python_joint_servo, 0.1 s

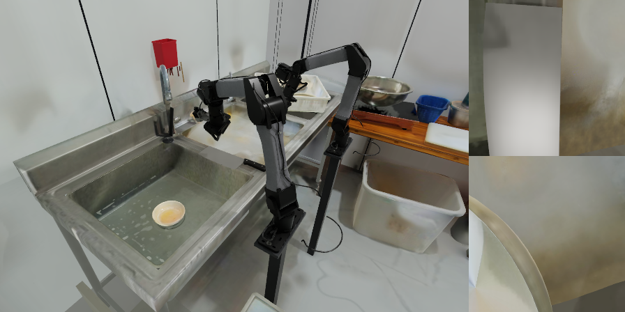R joints 0 85 65 -51 -10 32, 321 -278 188, 29 19 -94, -48 -82 -31, 6. L joints -20 109 94 -55 15 -26, 399 123 202, 21 -33 -92, 2 -94 34, 40. Camera -193 848 707, 48 -68 -55, -82 -58 0
right.servo_j([-0.008, 1.486, 1.126, -0.898, -0.175, 0.567])
right.gripper.move(0.006)
left.servo_j([-0.354, 1.908, 1.640, -0.958, 0.253, -0.452])
left.gripper.move(0.040)

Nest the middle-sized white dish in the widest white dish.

right.servo_j([-0.134, 1.459, 1.222, -1.039, -0.266, 0.413])
right.gripper.move(0.000)
left.servo_j([-0.256, 1.918, 1.552, -0.921, 0.289, -0.320])
